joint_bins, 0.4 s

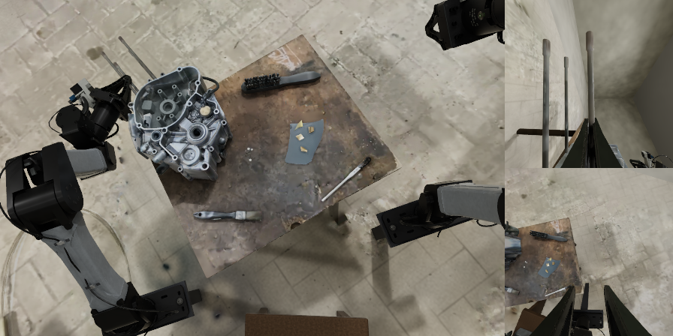R joints -12 76 98 -83 -7 -10, 277 -376 314, 49 2 -87, 1 -100 -1, 40. L joints 0 138 67 65 41 -86, 554 231 68, 75 -65 -8, 5 -6 100, 7. Camera -3 -3 843, 28 1 -96, -31 -94 -10

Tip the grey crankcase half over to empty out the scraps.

128 128 128 128 128 128 111 133 119 114 138 136 127 129
